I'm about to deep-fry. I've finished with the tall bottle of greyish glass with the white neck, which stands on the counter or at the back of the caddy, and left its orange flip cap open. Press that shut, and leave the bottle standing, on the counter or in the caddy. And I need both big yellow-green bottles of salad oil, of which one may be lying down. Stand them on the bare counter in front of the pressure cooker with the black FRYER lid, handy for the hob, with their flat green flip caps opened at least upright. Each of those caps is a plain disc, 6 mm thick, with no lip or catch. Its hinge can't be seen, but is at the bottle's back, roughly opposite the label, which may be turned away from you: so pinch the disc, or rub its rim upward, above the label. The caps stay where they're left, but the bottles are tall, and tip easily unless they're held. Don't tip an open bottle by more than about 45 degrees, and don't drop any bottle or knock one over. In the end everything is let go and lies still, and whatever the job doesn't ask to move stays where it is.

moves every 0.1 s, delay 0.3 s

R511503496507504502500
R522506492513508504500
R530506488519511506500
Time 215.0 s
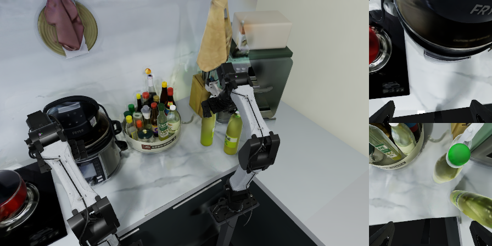C543 R534674448479591535589504545095 L397670383480587544590499543095

R531497491525511507500
R527497497527509507500
R525502502527507507500
R523508507527505506500
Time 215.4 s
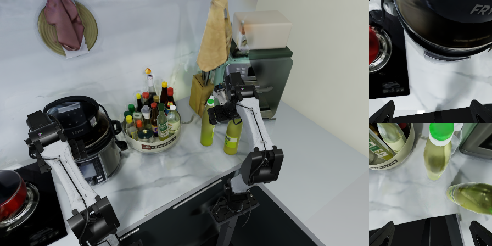C543 R542679442480587544594503535095 L397670383480587544590499543095

R522510510528503506500
R519512514530500505500
R517513516532498504500
R507502516525494501500
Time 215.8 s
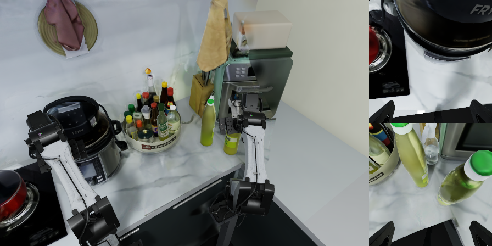C543 R553685439483574565598503521095 L397670383480587544590499543095

R505499517525493500500
R504497518526492499500
R508507515524495500500
R504499511519495498500
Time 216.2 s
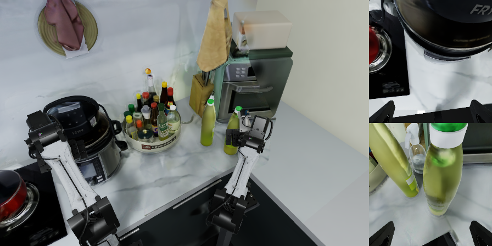C543 R560695441484558580599506515095 L397670383480587544590499543095

R502491511518495497500
R503489510518495497500
R505496508515497499500
R504498506513498499500
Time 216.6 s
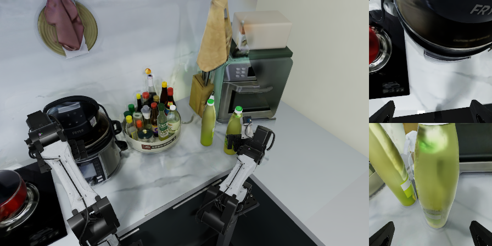C543 R562701444482545588598505518095 L397670383480587544590499543095

R502494506512497499500
R502494505511498499500
R503495505510498499500
R503497504509498499500
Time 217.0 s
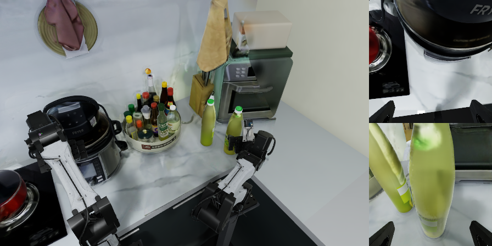C543 R564703446481535592598503520095 L397670383480587544590499543095

R503498504508499499500
R502495503507499499500
R501493502506499499500
R501492502505499499500
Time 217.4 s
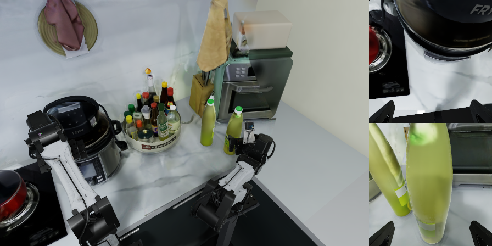C543 R565704447480530593598503520095 L397670383480587544590499543095

R500494501503499499500
R500496500
R500497500
R500497500
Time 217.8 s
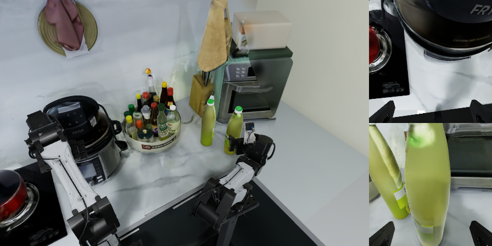C543 R565704448480526594598501521095 L397670383480587544590499543095

R499498500
hold
hold
hold
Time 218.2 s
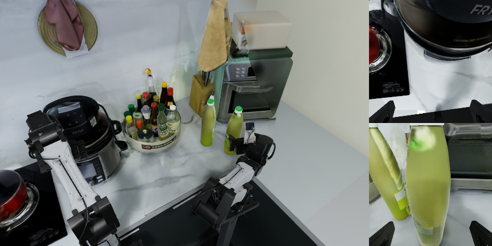C543 R565703448479525595598500521095 L397670383480587544590499543095

R497505510502499501500
R494510520503498501500
R493514529504498501500
R496509533507500499500
R500500534512502497500
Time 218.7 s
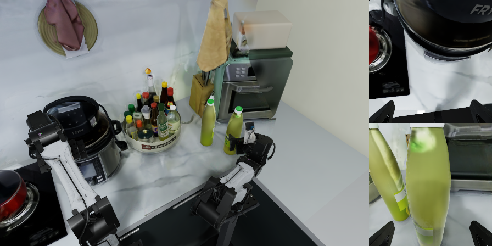C543 R564704449477524594597501523095 L397670383480587544590499543095

R502492534515503495500
R504483526515503494500
R506475516515504494460
R506473509513504494460
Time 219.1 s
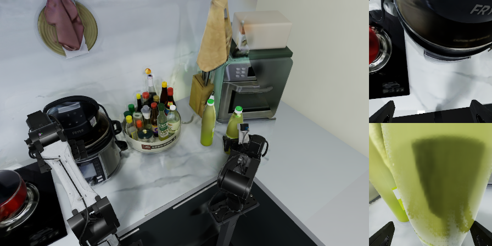C543 R559716458470527591595509529095 L397670383480587544590499543095

R504482506508503496460
R502484505507501496460
R502484505507501496460
R501484505507501496460
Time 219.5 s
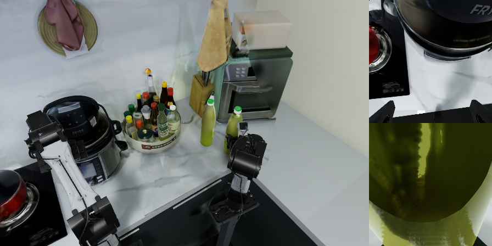C543 R560715462472522594596506527062 L397670383480587544590499543095

R501484505507501496460
R502484504507500496490
R502485504507500496490
R501475502507500496490
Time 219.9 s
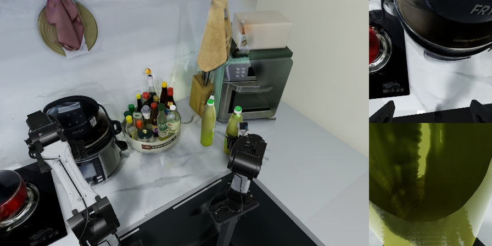C543 R560715462473522594596507526059 L397670383480587544590499543095

R500465500507500496490
R499456499507500497490
R498451500506499497490
R500463503504499498490
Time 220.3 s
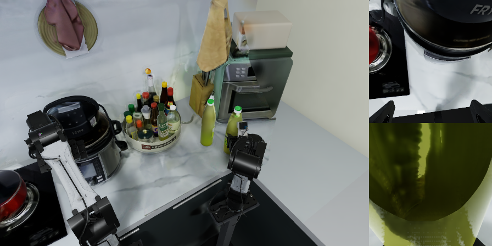C543 R561715462474522594597506525059 L397670383480587544590499543095

R500476504
R500487504
R500489503
R501483504504499499490
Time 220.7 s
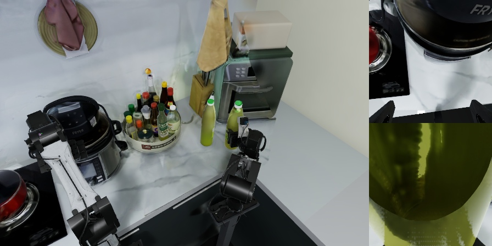C543 R560704461475518595597502525059 L397670383480587544590499543095

R501479505506499498490
R501478505506499498490
R501480504506499498490
R500486502504499498490
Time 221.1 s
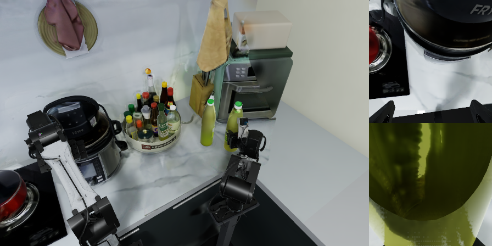C543 R560707460475522594597505525059 L397670383480587544590499543095

R499493500
R498497499
R499498499
hold
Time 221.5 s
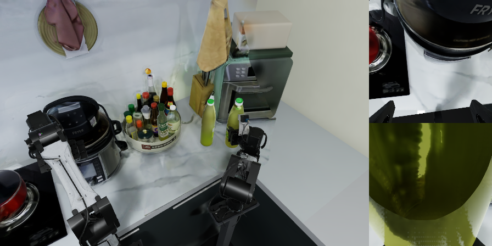C543 R561702462475518595597502525059 L397670383480587544590499543095

hold
hold
hold
hold
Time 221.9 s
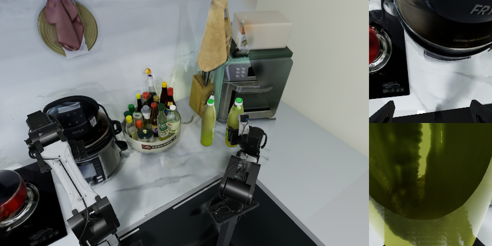C543 R560701462474518595597502526059 L397670383480587544590499543095

R487499493499496501490 L504492496504503502500
R474498485498493501490 L508484491508505504500
R463499478497490502490 L512477487512508505500
R469506482496491502490 L512479489511507505500
R471517482491492504490 L513481491512509505500
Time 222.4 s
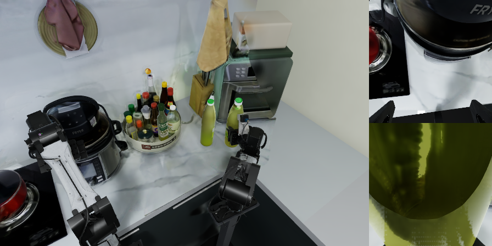C543 R559700461473517595596501527059 L397670382480587545590499543095

R471526482487493505490 L514485494512510504500
R466527478486492505490 L514484492514511504500
R475524483488495504490 L513485496512510504500
R477526485488496503490 L514487497513511504500
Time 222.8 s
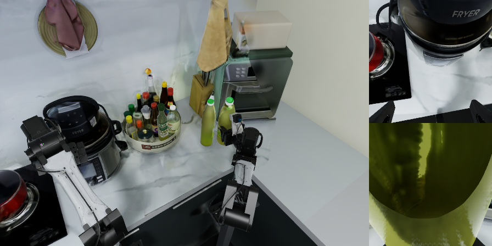C543 R547693455461512592592497539059 L400663378477581555592500539095

R477529487486497503490 L515491499514512504500
R472528484487496502490 L514493497516511504500
R479524488489497502490 L514491500514510505500
R481522490490497501490 L515490501515511505500
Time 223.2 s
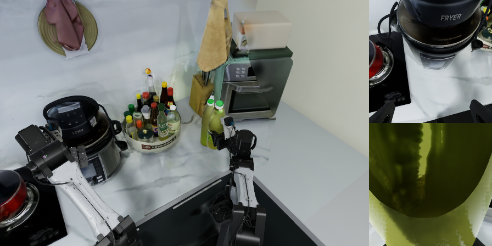C543 R535693448450513585586498551059 L403660374478573564594499533095

R479522491490498501490 L514491501516512505500
R473521489491496500490 L514494498517512505500
R478520492492497500490 L514492501514512505500
R481517494494498500490 L514490504511511505500
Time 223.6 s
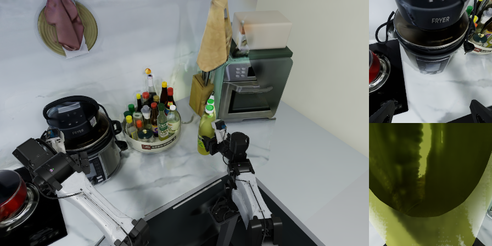C543 R523694441439515578579501561059 L406660372479564574596498529095

R480515495495499499490 L511490506507509504500
R472514492496497499490 L507494506505507502500
R477512494497498500490 L505496504504505501500
R478507496499499501490 L504496503503504501500
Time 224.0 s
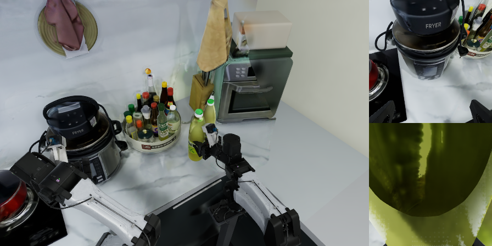C543 R512696435430519569571503571059 L408659370481555581597499523095

R478503498501500502490 L503497502502502500500
R471499495503497504490 L502498501
R476497496503498504490
R476496495503498505490
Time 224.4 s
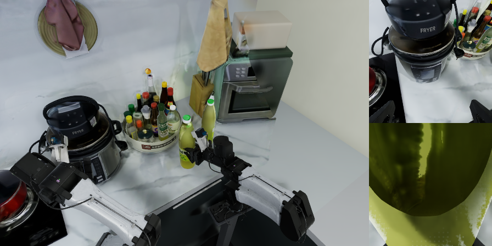C543 R502701429423526559562504578059 L410658371484553583598500519095

R474494495503498506490
R467494491503497506490
R475493494502498506490
R474489494503498507490
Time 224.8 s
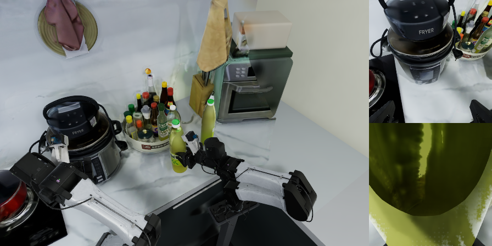C543 R493703425418527551554504584059 L410657372485552584598500518095

R472483495503499509490
R464482492504498509490
R471480493503498510490
R470476493503498511490
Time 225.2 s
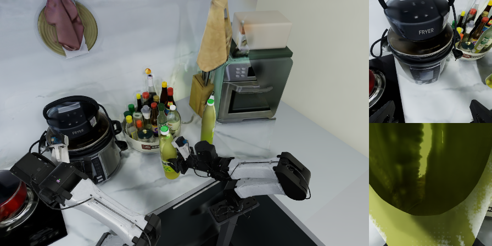C543 R483707419414530542545504589059 L410657372485552584598500518095

R468475494503499512490
R461478491503498511490
R469481491502498510490
R471483491502499509490
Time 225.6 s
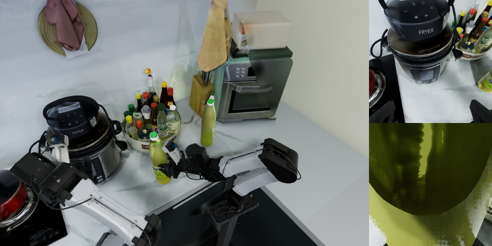C543 R472709413411531534537503593059 L410657372485552584598500518095

R469483491501500509490
R462485488501498509490
R471486491500499508490
R472488491500499508490
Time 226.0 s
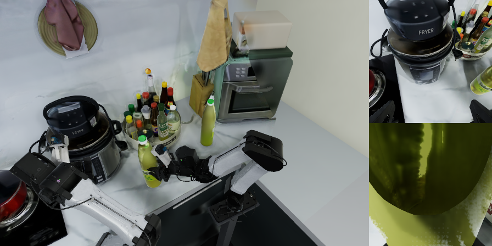C543 R461708407408529527529503596059 L410657372485552584598500518095

R470488489500499508490
R462490485500497508490
R471491488500498507490
R472491489500498507490
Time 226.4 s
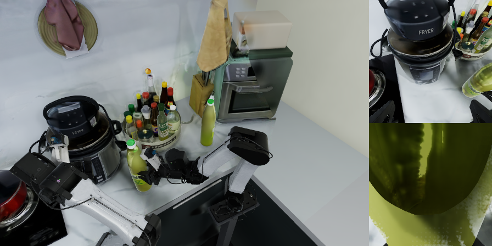C543 R451708402406528521523503597059 L410657372485552584598500518095

R470491488500498507490
R462492483499496507490
R471492485499497506490
R471492485499497506490
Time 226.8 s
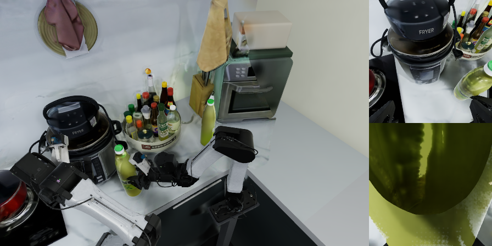C543 R440709397405528516517503598059 L410657372484552584598500519095

R470493484499496506490
R462495482499495505490
R472496486499497505490
R473499484499496504490
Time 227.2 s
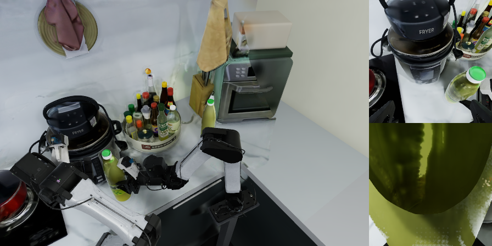C543 R430710391404527510511503599059 L410658371484552584598500519095

R474502485500497504490
R471503485500497503490
R480502490499499503490
R485502492500500503490
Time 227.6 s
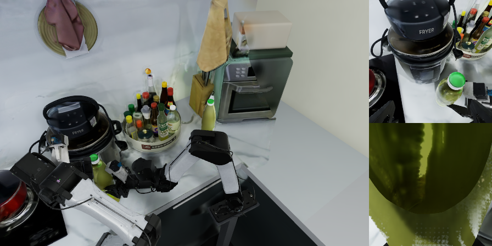C543 R419710385403525503505504600059 L410658371484552584598500519095

R487504495
R486505497500501503490
R489506498500502503490
R493502499500502503490
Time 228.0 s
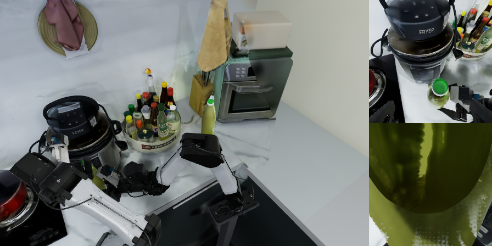C543 R413712381403525500501504600059 L410658371484552584598500519095

R494501499500502503490
R496504499500502503490
R496505500500502503490
R498508500500502503490
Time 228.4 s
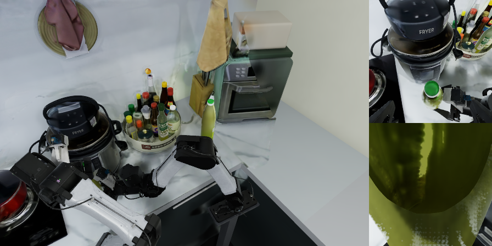C543 R409715380403525499500504600059 L410658371484552584598500519095

R499510501500502502490
R501510501
R501510501
R502510501
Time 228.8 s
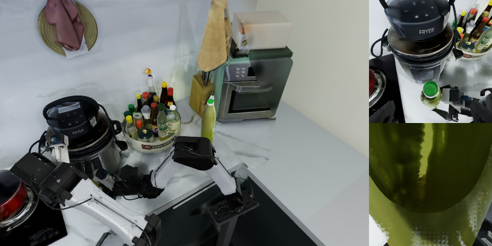C543 R408715380403523499500504600059 L410658371484552584598500519095

R502510501
R502510501
R502510501
R502509501
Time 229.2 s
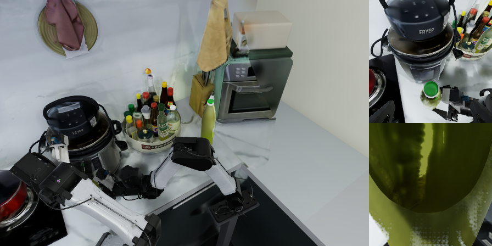C543 R407715380402521499500504600058 L410658371484552584598500519095

R503509501500502498490
R503509501500502497490
R503509501499502497490
R503509501499501497490
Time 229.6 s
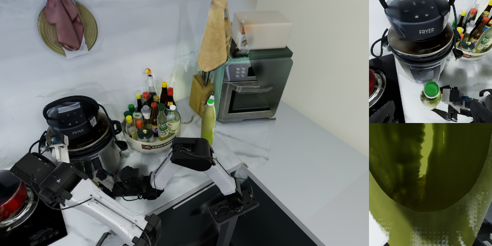C543 R407715380402520499500504600058 L410658371484552584598500519095

R503509501
R503509501
R503509501
R502508500 L498511509505500501471
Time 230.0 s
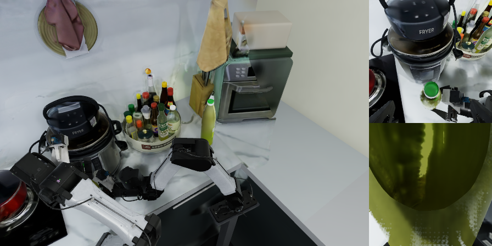C543 R407715380402520500501504600058 L410658371484552584598500519095

R501506500500500498490 L497520516509500502471
R501505500 L494526521511500502485
R501505500 L490512518511499504500
R500504499 L487504516511498505488
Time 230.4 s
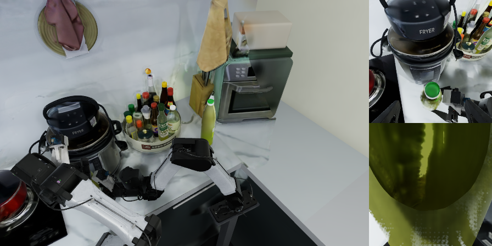C543 R407715380402519501501504600058 L410658372484552584598499519081

R500503499500500499490 L486504515509498504488
R500502499 L490507513507498504494
R500502499 L492505511506498504500
L492502508504498504500
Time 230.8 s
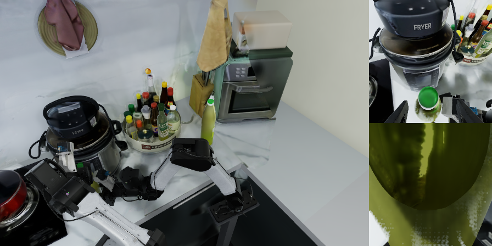C543 R407715380402519501502504600058 L410667377485544589598498517058

L492502506503498503500
R499502499 L493504506502499502500
R499502499 L494507506
L495509505
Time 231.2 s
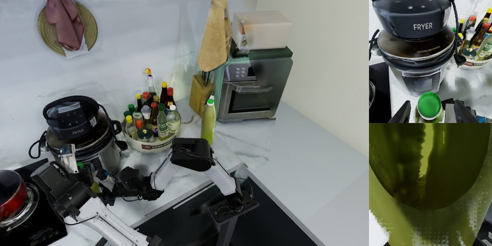C543 R407715380402519501502504600058 L409670379484540590598498518055

L496506504
L496504503
L497501503
R499502499 L497501502
